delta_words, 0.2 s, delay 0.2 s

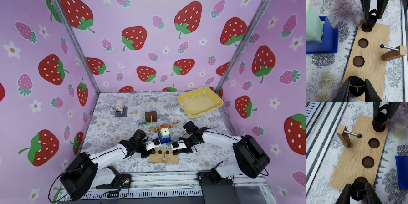R 155 849 287, -64 74 -22, -30 4 95, 23. L 2 844 290, 67 73 12, 20 -2 -98, 22. Camera 911, 0 77 64, 100 0 0

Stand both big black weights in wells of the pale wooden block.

R left 5 up 1 away 3 tipaway 2 tipleft 1 close 10 L left 2 down 6 away 6 tipaway 1 ccw 2 tipleft 1 close 11
